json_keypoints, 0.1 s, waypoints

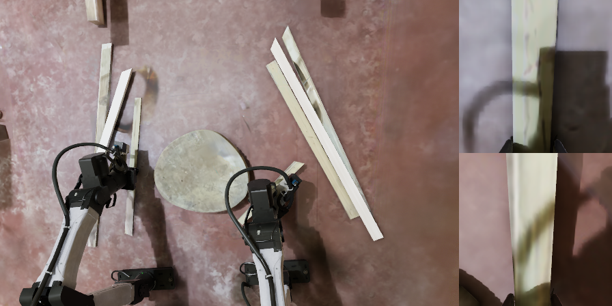R 260 -231 43, 21 -11 -97, -76 -64 -9, 23. L 374 218 16, 19 -3 -98, -21 -98 -2, 27. Camera 422 -251 903, -3 15 -99, -13 -98 -14
{"right": {"points": [234.6, -217.8, 159.2, 276.1, -217.2, 44.5, 243.1, -245.0, 40.6]}, "left": {"points": [351.2, 221.4, 133.9, 369.3, 195.3, 15.8, 379.4, 241.1, 16.6]}}

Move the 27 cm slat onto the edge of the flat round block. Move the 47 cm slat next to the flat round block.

{"right": {"points": [236.1, -216.6, 130.6, 262.5, -225.9, 13.0, 240.0, -242.8, 12.7]}, "left": {"points": [351.8, 216.6, 132.3, 371.0, 195.9, 14.7, 378.0, 225.5, 14.5]}}
